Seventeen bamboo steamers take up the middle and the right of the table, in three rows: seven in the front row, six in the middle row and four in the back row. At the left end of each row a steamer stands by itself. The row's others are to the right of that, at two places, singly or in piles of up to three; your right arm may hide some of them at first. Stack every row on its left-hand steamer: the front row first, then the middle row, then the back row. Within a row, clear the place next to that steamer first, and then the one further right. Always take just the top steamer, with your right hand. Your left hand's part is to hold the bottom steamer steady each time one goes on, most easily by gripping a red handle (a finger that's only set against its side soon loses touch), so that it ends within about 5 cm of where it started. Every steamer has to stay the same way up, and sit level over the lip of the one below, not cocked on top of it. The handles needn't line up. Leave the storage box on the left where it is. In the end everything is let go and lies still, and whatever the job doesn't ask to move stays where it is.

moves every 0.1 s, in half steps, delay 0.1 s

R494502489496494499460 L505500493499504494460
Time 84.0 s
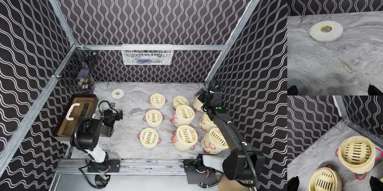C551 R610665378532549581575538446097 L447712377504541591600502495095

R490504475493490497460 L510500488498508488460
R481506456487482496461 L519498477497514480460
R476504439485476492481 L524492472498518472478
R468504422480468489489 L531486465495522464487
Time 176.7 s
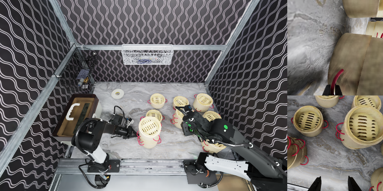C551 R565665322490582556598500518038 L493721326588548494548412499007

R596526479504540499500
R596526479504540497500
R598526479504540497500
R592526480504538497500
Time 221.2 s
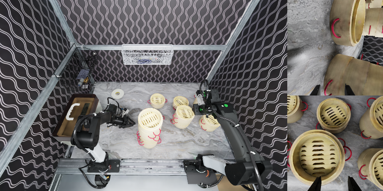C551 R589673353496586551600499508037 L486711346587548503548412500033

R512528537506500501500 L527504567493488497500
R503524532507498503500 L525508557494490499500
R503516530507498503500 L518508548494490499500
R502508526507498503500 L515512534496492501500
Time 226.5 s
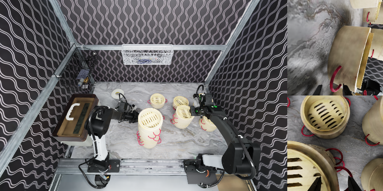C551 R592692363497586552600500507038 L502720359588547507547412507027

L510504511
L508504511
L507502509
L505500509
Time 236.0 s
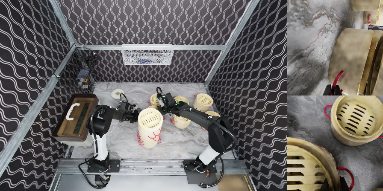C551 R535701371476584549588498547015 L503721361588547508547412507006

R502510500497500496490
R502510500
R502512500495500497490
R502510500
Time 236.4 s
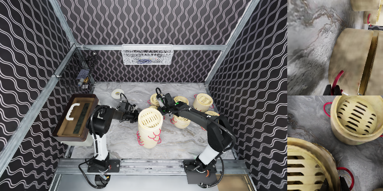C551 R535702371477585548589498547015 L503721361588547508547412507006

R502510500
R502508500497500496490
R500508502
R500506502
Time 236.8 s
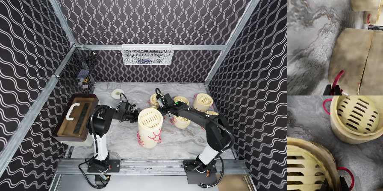C551 R535704371478585547589497546015 L503721361588548508547412507006

hold
hold
hold
R502502500498498498525
R502502500498500498525
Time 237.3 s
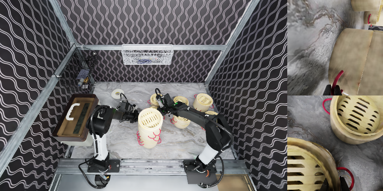C551 R535704371478585547589497546018 L503721361587548508547412507006

R502500500498500498522
hold
R502494500
R502494500
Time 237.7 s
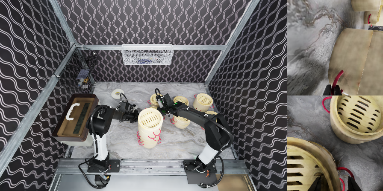C551 R535705371478586547589497546037 L503721361587548508547412507006

R500478500
R500460502502500500500
R500434502505500503500
R502416500505500503500
R529402493505502503500
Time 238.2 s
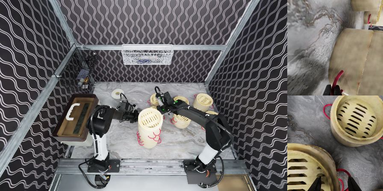C551 R534699373478585547589497546037 L503721361587548508547412507006

R557390487505504503500
R584414479503504504500
R600442477500504502500
R593472473498502500500
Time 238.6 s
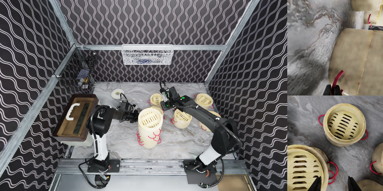C551 R544684373478582553591497542037 L503721361587548508547412507006

R588496466494500499500
R587506462492498499500
R584504465494496501500
R584498467496496501500
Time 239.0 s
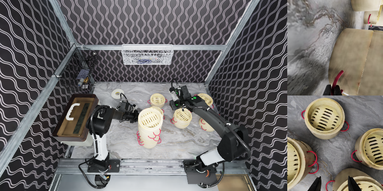C551 R559684371482583552593497537037 L503721361587548508547412507006

R580498467498496502500
R576500468
R576504466496496503500
R576504466496494503500
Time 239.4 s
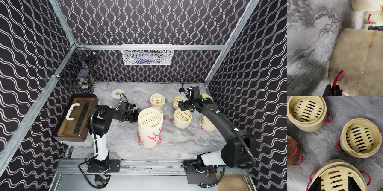C551 R573683369484583553594497534038 L503721361587548508547412507006

R572506467496494503500
R566512466496494503500
R552516468497492505500
R540516470499492504500
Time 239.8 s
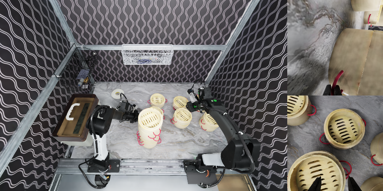C551 R587685367486584552595497531038 L503721361587548508547412507006

R524512474499490504500
R509516478499490504500
R497518482499490506500
R495524483499492506500
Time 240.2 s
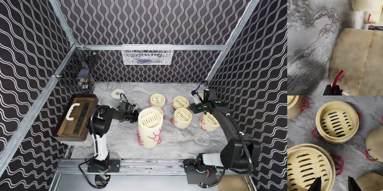C551 R591687365485585550595498532038 L503721361587548508547412507006

R496522488499494506500
R497516492501496504500
R495510497503496504500
R495516495501496504500
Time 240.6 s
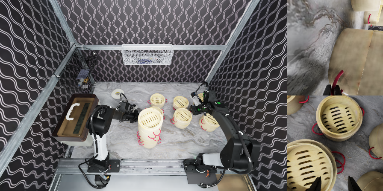C551 R591690365484586549595499532038 L503721361587548508547412507006

R495520495499496504500
R495520493499496504500
R495518495499496504500
R495514493499496504500
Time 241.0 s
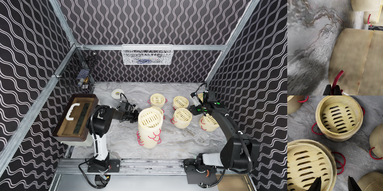C551 R591691365484586549595499532038 L503721361587548508547412507006

R495512495501496504500
R495510495501496504500
R495510493501496504500
R495510493499496504500
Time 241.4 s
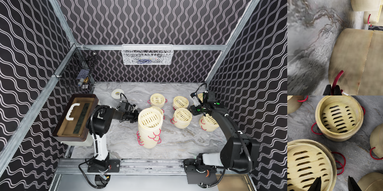C551 R591691365484586549595499532038 L503721361588548508547412507006

R495510493499496504500
R495510493499496504500
R495510493499496504500
R495510493499496504500
R495508493499496504500
R497504496
hold
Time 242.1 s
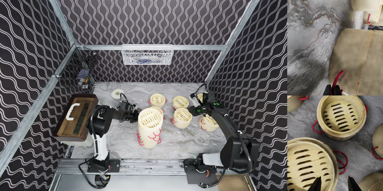C551 R591693364483586548594500533038 L503721361588548508547412507006

hold
hold
hold
R501516506
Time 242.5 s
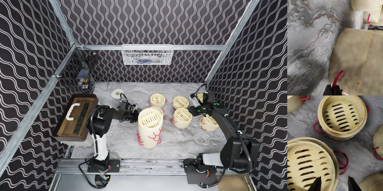C551 R591693364482586548594501534038 L503721361588548508547412507006

R502534512
R500546514
R498548516
R497536519
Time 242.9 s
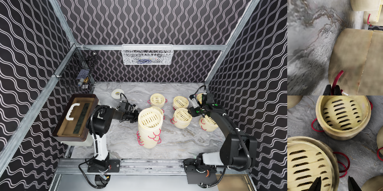C551 R591700365482587546594502534038 L503721361588548508547412507006

R497526521506500499500
R497520517506500499500
R496516515
R498512510
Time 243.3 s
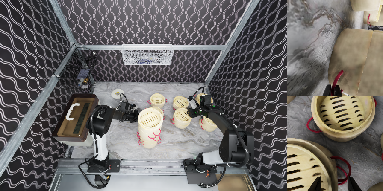C551 R591704367482586548594501534038 L503721361588548508547412507006

R497506509
R497504505502502500462
R496502503500500500462
R498504500500502500481
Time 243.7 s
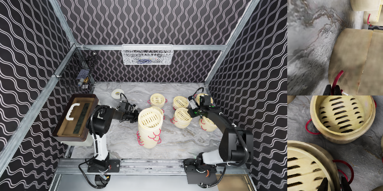C551 R591704368482585549594501534015 L503721361588547508547412507006

R498504500500502500485
R498504500498502500485
R498504498498502500485
R498490500500502500490
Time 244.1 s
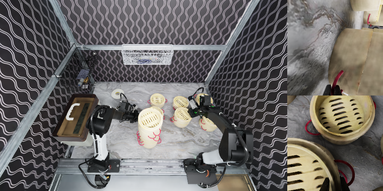C551 R591704368481585549594501534015 L503721361588547508547412507006

R498478502
R497454505504502499490
R495430509508502499490
R472408512510500498490
R448392514512498500490
R427398509510498500490
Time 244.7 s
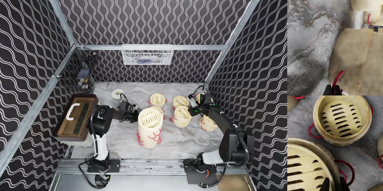C551 R587696370480584550593500537015 L503721361588547508547412507006

R423414502506502501490
R433434496504506501490
R435440496502508502490
R433440498504510501490
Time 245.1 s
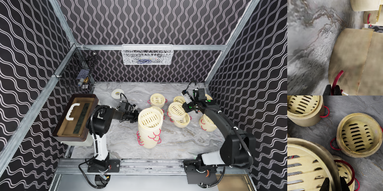C551 R574688370477584550591501541015 L503721361588547508547412507006

R436436504506508501490
R432440506508508501490
R432448506506510501490
R434456506504510501490
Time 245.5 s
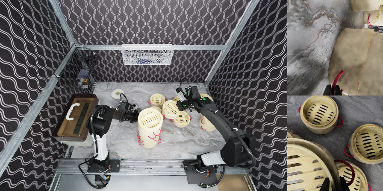C551 R561681369476582552591500542015 L503721361588547508547412507006

R430458507504510501490
R431456509504510501490
R432456508506510501490
R429466509506510501490
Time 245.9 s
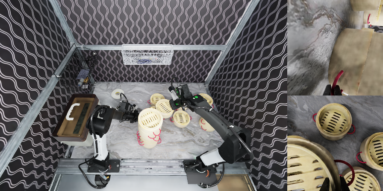C551 R548677369474582551590501544015 L503721361588547508547412507006

R431478509506510501490
R443482511506510501490
R467500511504510501490
R488508514506512501490
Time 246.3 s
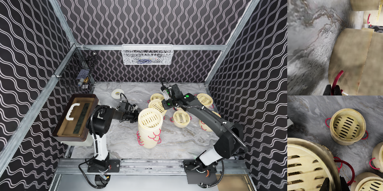C551 R537679369474583550589501545015 L503721361588547508547412507006

R494512515506510501490
R494518515506508499490
R494518513504506499490
R494510513506506499490
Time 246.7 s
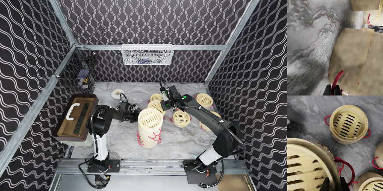C551 R538683369476584549590501543015 L503721361588547508547412507006

R494504511506506501490
R494502511506506501490
R494502511506506501490
R494504511506506499490
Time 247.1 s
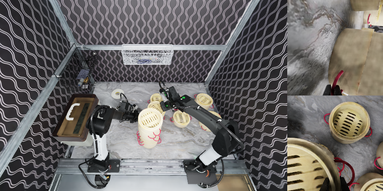C551 R537685369476584549590501543015 L503721361588547508547412507006

R494502511506506499490
R496500511506506499490
R495498509506504501490
R495498509506504501490
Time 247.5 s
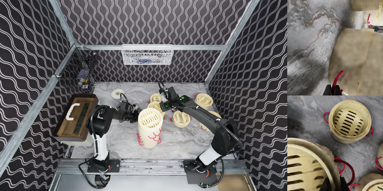C551 R537687370477584548591501542015 L503721361588547508547412507006

R495496509506504501490
R496492511508504501490
R496492511508504501490
R495492509506504501490
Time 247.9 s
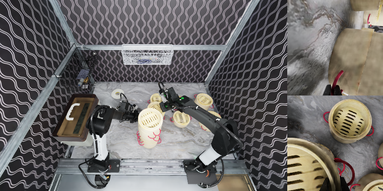C551 R537687370476584548591501542015 L503721361588547508547412507006

R495490509506504501490
R495490509506504501490
R495490509506504501490
R495490509506504501490
R495490509506504501490
R495490509506504501490
R495490509506504501490
R497492507506504499490
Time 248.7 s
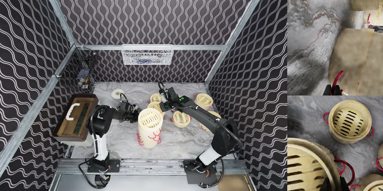C551 R537687370477584549591501542015 L503721361588547508547412507006

R499494506
R501494504
R501494504
R501496504
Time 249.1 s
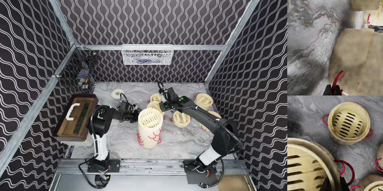C551 R537687370477583550591500541015 L503721361588547508547412507006

R498496502
R498496502
R498496502
R498496502
R498496502
R500496502
R500496502
R500496502
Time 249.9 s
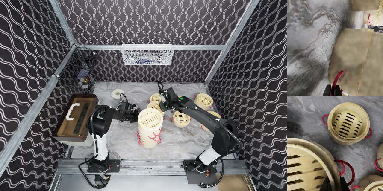C551 R537687371478583551591499541015 L503721361588547508547412507006

R500496502
R500500500
R498504500
R498508498498500500490
R497512496
R499516494495500497490
R499518492
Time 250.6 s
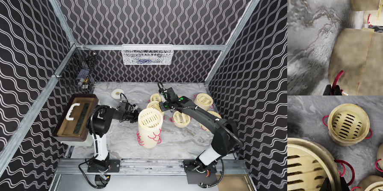C551 R536687371478583551591500540015 L503721361588547508547412507006

R499520492495500497490
R501520494495500497490
R503520495493500497490
R504520497493500497490
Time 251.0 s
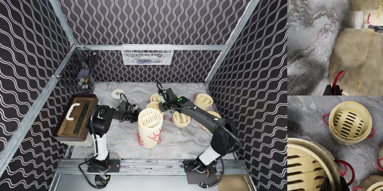C551 R536688370478584550591499541015 L503721361588547508547412507006

R504520497493500497490
R503518495495500497490
R504518497
R504518497495500497490
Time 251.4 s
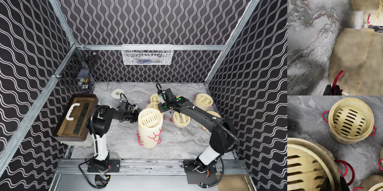C551 R536690370479585549591499541015 L503721361588547508547412507006

R503516495
R505514495
R505508495
R505508495
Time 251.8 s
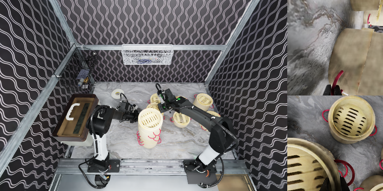C551 R536692370480585548591499541015 L503721361588547508547412507006

R505506495
R505506495
R505508495
R505508495
R505508495
R505506495
R505506495
R505508495
R505506495
R505506495
R505508495
R505508495
R505506495
R505508495
R505506495
R505506495
R505506495
R505506495
R505506495
R505506495
R503506495
R504504497
R504504497
R504504497498500498525
R504504497498500498525
R504504497498500498522
R504504497
R504504497
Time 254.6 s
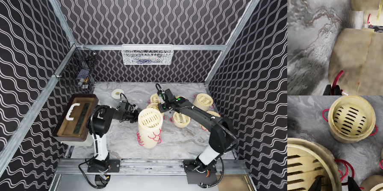C551 R536692370480585548591499541037 L503721361588547508547412507006

R504504497
R504486497500500500500
R504466497
R502434498503500504500
R498400502507500507500
R524400498509504507500
R555414489507510505500
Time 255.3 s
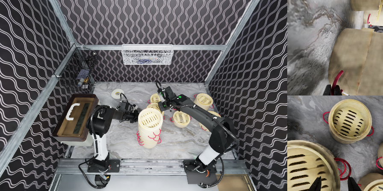C551 R535684371479585549591499541037 L503721361588548508547412507006

R566438482505510503500
R574464482502512502500
R576492478500512502500
R583516475498512500500
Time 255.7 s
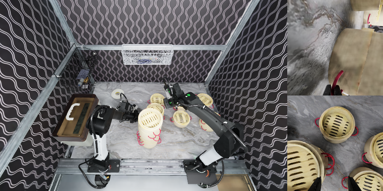C551 R547678370483584552594499533037 L503721361588548508547412507006

R586522479500510502500
R579514486505510503500
R571508491509508505500
R566506494511506506500
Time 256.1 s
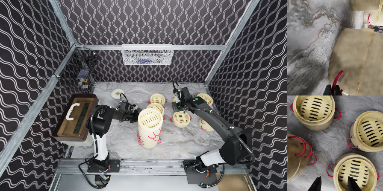C551 R563685366490586549597498523037 L503721361588548508547412507006

R568510496511506506500
R566510496511506506500
R566512498511506504500
R562514498511506504500
